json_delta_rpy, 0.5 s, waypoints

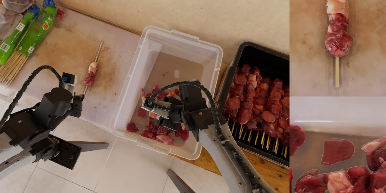R 264 -9 78, -7 60 -80, 99 10 -1, 60. L 214 288 69, 63 9 -77, 14 -99 -1, 33. Camera 148 -7 742, 23 9 -97, 38 -93 0

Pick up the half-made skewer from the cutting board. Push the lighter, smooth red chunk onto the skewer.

{"right": {"position": {"x": -4.0, "y": 35.6, "z": -29.5}, "rotation": {"roll": -0.3, "pitch": 0.3, "yaw": -1.3}}, "left": {"position": {"x": 27.6, "y": 4.2, "z": -42.1}, "rotation": {"roll": -0.2, "pitch": 0.5, "yaw": -0.1}, "grip": 0.34}}
